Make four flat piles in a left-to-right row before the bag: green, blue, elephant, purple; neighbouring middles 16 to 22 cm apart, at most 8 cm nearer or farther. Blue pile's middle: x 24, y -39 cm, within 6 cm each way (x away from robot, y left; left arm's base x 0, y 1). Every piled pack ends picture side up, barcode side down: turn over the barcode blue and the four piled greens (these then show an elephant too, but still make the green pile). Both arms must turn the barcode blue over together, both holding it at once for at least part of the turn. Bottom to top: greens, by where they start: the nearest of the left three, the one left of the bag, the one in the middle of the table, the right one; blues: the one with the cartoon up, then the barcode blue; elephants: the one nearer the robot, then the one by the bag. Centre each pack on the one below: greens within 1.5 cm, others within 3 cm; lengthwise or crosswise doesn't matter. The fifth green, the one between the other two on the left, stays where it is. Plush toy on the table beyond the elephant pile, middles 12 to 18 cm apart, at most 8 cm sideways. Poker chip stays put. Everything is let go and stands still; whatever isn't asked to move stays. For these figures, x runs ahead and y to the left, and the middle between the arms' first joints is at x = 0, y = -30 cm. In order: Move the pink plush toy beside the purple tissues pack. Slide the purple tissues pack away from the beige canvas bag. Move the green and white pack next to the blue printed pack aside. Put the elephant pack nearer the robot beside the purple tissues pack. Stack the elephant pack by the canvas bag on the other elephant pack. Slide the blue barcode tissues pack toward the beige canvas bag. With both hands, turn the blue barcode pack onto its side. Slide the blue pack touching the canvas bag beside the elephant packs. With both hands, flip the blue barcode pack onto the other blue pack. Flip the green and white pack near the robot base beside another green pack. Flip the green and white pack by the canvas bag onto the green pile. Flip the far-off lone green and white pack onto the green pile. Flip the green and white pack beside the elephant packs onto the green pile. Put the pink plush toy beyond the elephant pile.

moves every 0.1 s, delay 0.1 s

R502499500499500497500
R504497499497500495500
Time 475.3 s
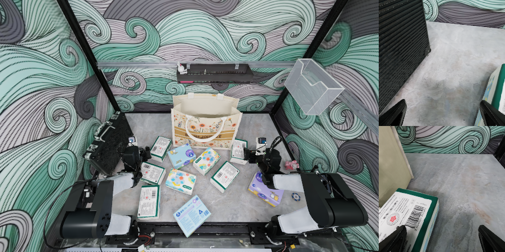C550 R591687363499543590600497502095 L427686358475547585596503527094

R510492497493499488500
R516484496490498482500
R524479494485496473500
R529481491479494467500
R533489485471490462500
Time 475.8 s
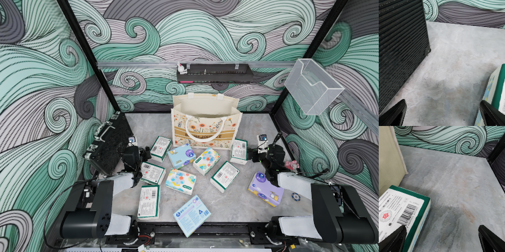C550 R597680363507550586597476506095 L427686358475547585596503527094

R536495478464486458500
R539500473457481457500
R541501469452477456500
R542505467449472459500
R541513465444468462500
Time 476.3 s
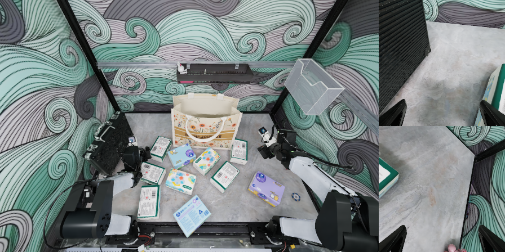C550 R612672361525572564570441539095 L427686358475547585596503527094

R539519462442465468500
R537518462443463473500
R533515463447463479500
R530513465450464484500
R524513469456468490500
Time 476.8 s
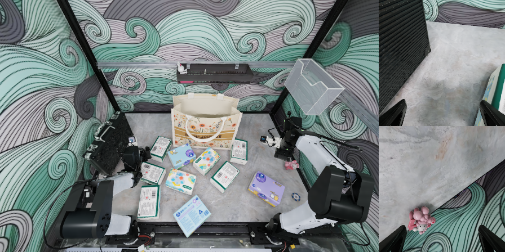C550 R627678354536590526527463589095 L427686358475547585596503527094

R521513473460471493500
R517517476468477496500
R515520479475482498500
R511519482483488499500
R508516487488492500500
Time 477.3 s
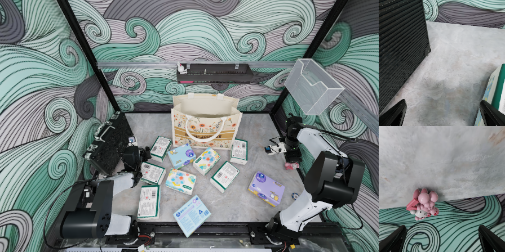C550 R635684349538592507502492600095 L427686358475547585596503527094

R503512489491495500500
R501510490492497501500
R499509489492498501500
R499508489493498501500
R499507489493498501500
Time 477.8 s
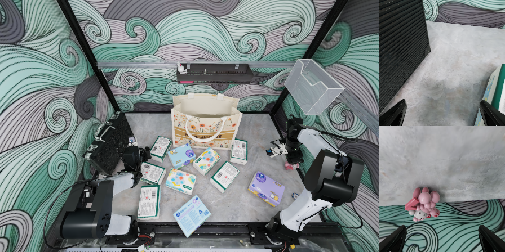C550 R636685349539592506498494600095 L427686358475547585596503527094

R499507489493498501500
R499507489493499501500
R498507489493499501500
R498507489493499501500
R499507488493499501500
R499507488493499501500
R498507489493499501500
R498507488493499501500
R498507488493499501500
R498507488493499501500
R498506488493499501500
R498506489493499501500
R498506489493499501500
R498506489493499501500
R498506489494499501500
R498505490494499501500
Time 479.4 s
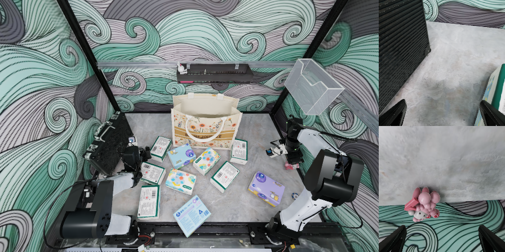C550 R636686349539592505498495600095 L427686358475547585596503527094

R498505491495499501500
R499504492495500501500
R499503493496500501500
R499503493496500501500
R499502494496500501500
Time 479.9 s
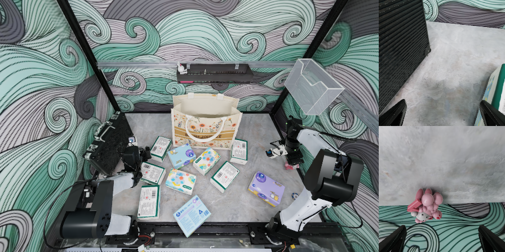C550 R636687348539592504497497600095 L427686358475547585596503527094

R499502494496500501500
R500503492496501501500
R501503491497503501500
R504506487497507501500
R505508482497511501500
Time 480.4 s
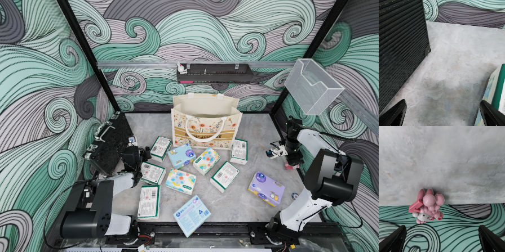C550 R636687347538592503499497600095 L427686358475547585596503527094

R506510479497513501500
R505510479497513500500
R506513483498511500500
R506516487498508500500
R509522491499506500500
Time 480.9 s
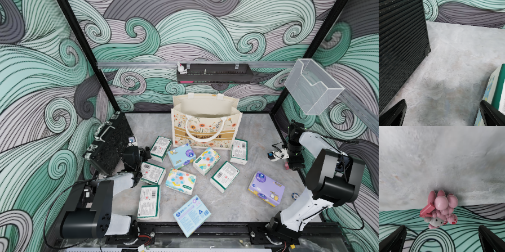C550 R639691341538592496511500599095 L427686358475547585596503527094

R511527495499504500500
R511529497
R511528498
R509520500
R507514501
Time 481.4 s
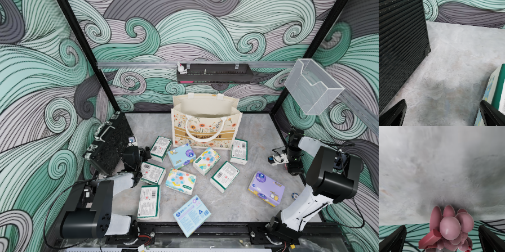C550 R643702339537593494515501599095 L427686358475547585596503527094

R504507502501499500460
R501504500500499500460
R500503498499499500460
R499503497499499501460
R499503497498499501460
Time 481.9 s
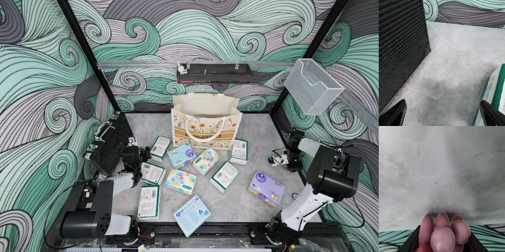C550 R644703341538592496515498599044 L427686358475547585596503527094

R499502496498500501460
R499502497498500501460
R499502497498500501460
R499502497
R499502497
R499502497
R499501497
R499501497
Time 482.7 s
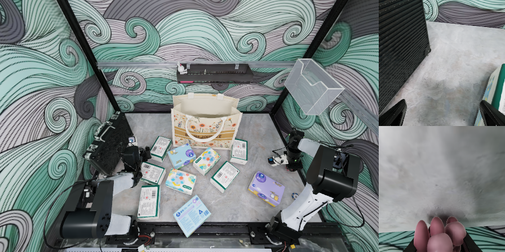C550 R644703340538592495515499599042 L427686358475547585596503527094

R499500497
R499500498
R499500498
R499499498
R494485495
R489471493
R483451490
R480432491
R480433495504501499490
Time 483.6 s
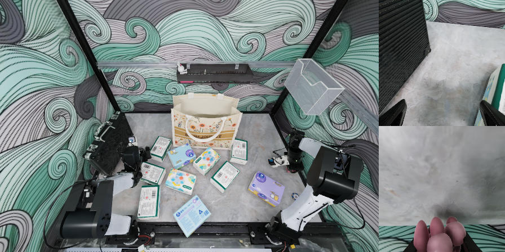C550 R641696337537593492514503599042 L427686358475547585596503527094

R482446495504503499490
R483470494504509501490
R483486497505515503490
R479491505509524504490
R476491512513531505490
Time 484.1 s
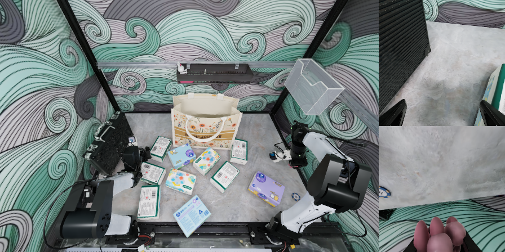C550 R636685336536593492525499597042 L427686358475547585596503527094

R470494517516540507490
R465499517516547509490
R461502518515555511490
R458502519514561512490
R456501521513566512490
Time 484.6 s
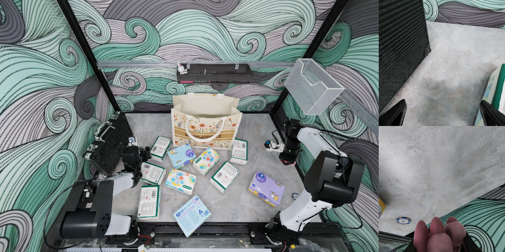C550 R626685342525597492570488570041 L427686358475547585596503527094

R454500520510569512490
R454500519507570511490
R454500518504569511490
R456499516501566509490
R459499515499563509490
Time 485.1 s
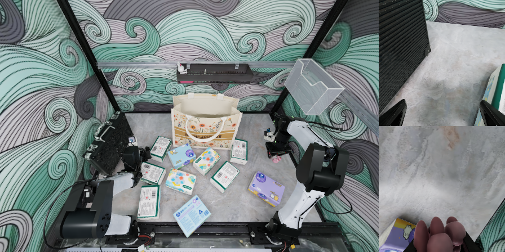C550 R612688349506599488600493499041 L427686358475547585596503527094

R464498514497556507490
R467498512496550506490
R473502509496539505490
R477507506497531504490
R484511504498521503490
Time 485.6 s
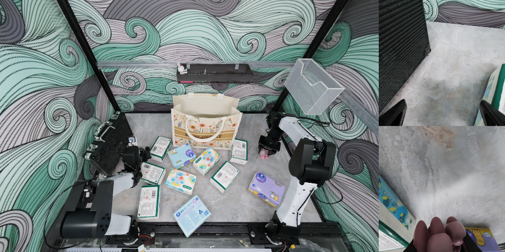C550 R602690352494598484585497447041 L427686358475547585596503527094

R489514504499513502490
R492512503500507502490
R493509502500504502490
R493504503501503501490
R493501503
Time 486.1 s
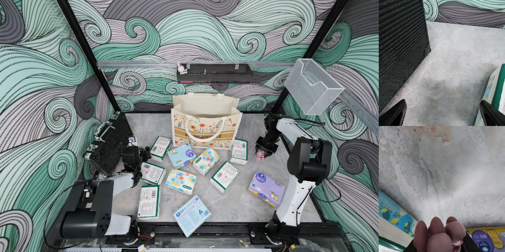C550 R601693353491598483579497439041 L427686358475547585596503527094

R494501502
R494501501
R494501501
R493501501
R493500501
R493500501
R494500501
R494500501
R494500501
R494500501
R494500500
R494500500
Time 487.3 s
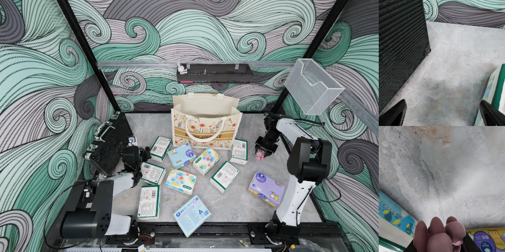C550 R601694353491598484578497438041 L427686358475547585596503527094

R496500500
R497500501
R498500501
R498500501
R498500501
R498499500
R498500500
R498500500
hold
R498499500
R498499500
R498502500
R499505500
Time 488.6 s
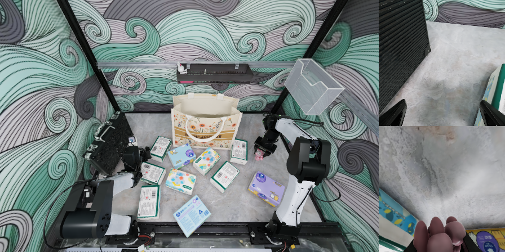C550 R600694353490598484578497437041 L427686358475547585596503527094

R499512500
R500517501
R500519502
R500520503
R500515504
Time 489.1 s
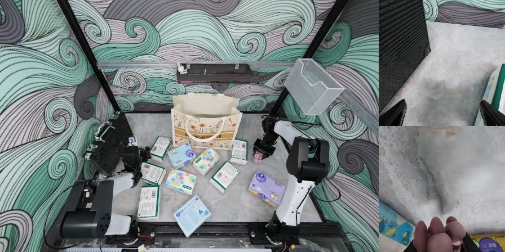C550 R599700352490598483578497437041 L427686358475547585596503527094

R500509504
R500504504501500500540
R500502502501500500540
R500502501500500500540
R500502501500500500517
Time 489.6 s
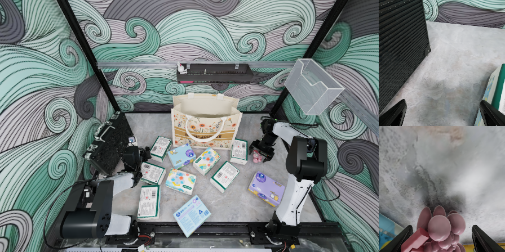C550 R599702353490598484578498437082 L427686358475547585596503527094

R500502500500500500512
R500502500500500500505
hold
hold
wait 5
R500498500
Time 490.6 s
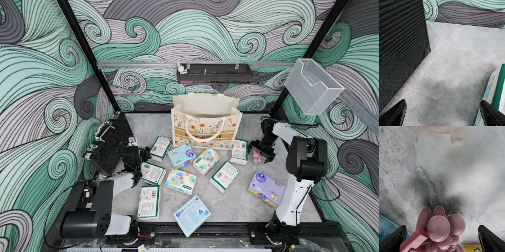C550 R599702353490598485578498437094 L427686358475547585596503527094

R500495501
R502479503
R504463505
R505452507
R506450505
R504462485501495500473
R502473469504490499473
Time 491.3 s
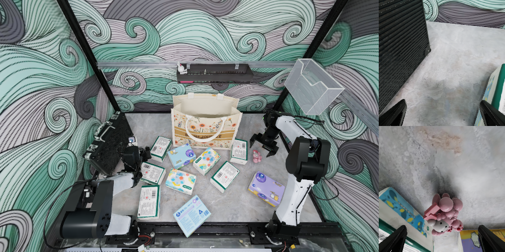C550 R600689357491599488578500438082 L427686358475547585596503527094

R498476443511481497485
R497468435522473494500
R497462432532467491500
R497461436537463488500
R498471445534464486500
